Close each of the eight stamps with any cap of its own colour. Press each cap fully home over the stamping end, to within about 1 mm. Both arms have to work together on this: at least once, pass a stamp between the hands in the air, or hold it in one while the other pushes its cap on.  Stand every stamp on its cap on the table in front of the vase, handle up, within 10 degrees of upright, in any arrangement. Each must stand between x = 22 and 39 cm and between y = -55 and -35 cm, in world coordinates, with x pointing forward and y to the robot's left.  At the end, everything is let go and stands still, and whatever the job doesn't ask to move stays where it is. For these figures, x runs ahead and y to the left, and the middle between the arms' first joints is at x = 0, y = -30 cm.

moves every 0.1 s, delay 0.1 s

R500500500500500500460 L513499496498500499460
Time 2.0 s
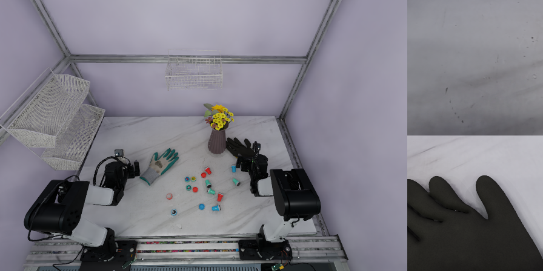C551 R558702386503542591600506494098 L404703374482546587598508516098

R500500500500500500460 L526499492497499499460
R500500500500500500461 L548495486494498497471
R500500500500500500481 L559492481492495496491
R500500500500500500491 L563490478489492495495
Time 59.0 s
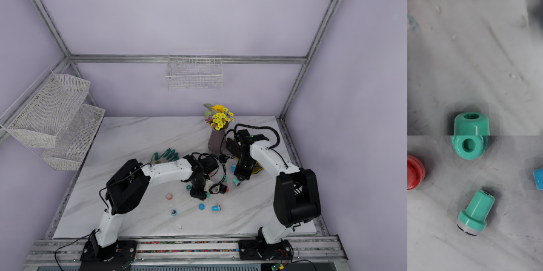C551 R543696352499600503540498592040 L502714338519598495477499403050

L498506500
L498506500
L498505500
L498504500
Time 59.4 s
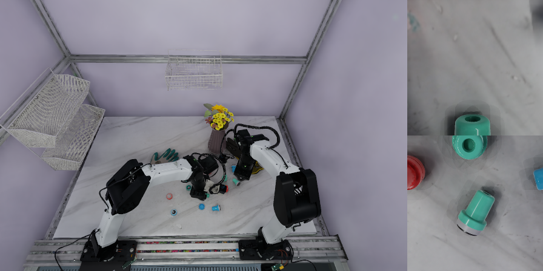C551 R543696352499600503540498592040 L502715338519598495478499402050

L498502500500500500460
L499501500500500500460
L499500501500500500469
L499500501500500500476
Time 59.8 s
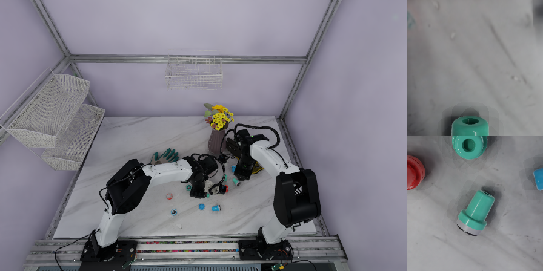C551 R543696352499600503540498592040 L501716338519598495478499402025

L499500501500500500476
L499500501500500500476
R491499502502506506500
R482498504505511513500
R467496508509519527500 L498491500
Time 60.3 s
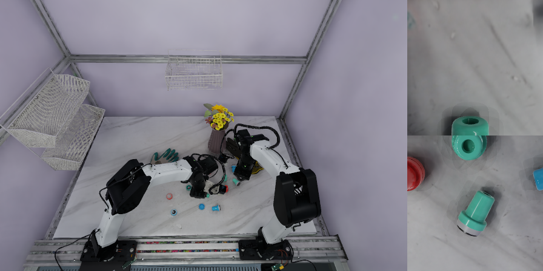C551 R542696353497600504543498590040 L501716338519598495478499402025

R455494510512525539500 L496482500
R449487509511528549500 L494467501503500494490
R445480511510527555500 L493451502505499487490
R444472505507522559500 L489438505510498474490
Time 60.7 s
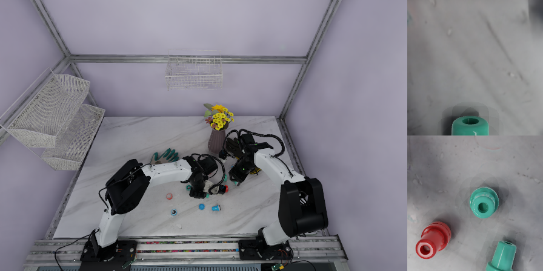C551 R531696352463592516563512576040 L499714336520598495479499402025

R445465498505517562500 L491430510514497463490
R449460484501508564500 L494434513515497461490
R452457473499501564500 L502439516516498462490
R460462470498494554500 L514455516513501471490
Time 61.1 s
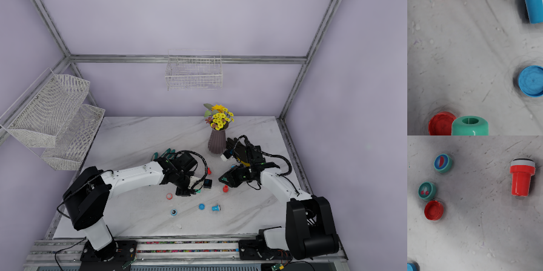C551 R518692347424560524559549564040 L491698337548588507488515402025

R468466471499490544500 L519469514510502479490
R476470483503491530500 L519477511507503486490
R481476490505493519500 L513483507505502490490
R487480495507495512500 L508486505503502493490
